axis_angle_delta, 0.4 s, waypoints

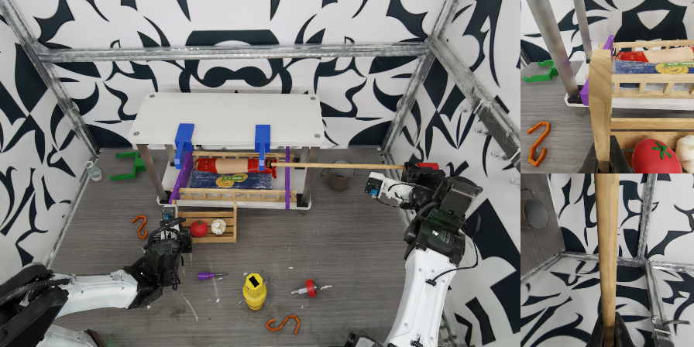R 352 -426 341, 97 -6 -24, 24 0 97, 9. L 341 155 130, 96 6 -27, 5 -100 -7, 8. Camera -110 -83 889, 63 0 -77, -1 -100 -1

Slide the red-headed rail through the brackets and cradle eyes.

right position: 0.0 0.0 0.0; gripper: 0.0
left position: -0.1 -0.2 0.0; rotation: 0.74 0.67 -0.06 0.2; gripper: 0.0
